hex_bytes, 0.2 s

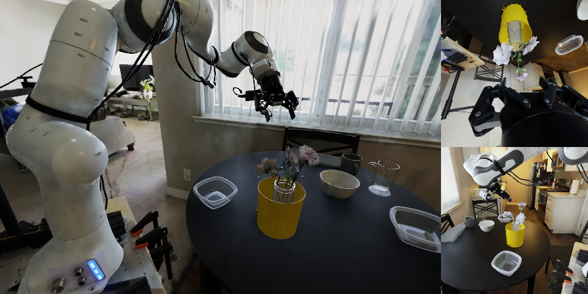R 205 207 694, 16 70 -69, 98 -3 20, 88. Camera 608, 0 40 91, 100 0 0

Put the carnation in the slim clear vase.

8037FF7FC7FF808801000
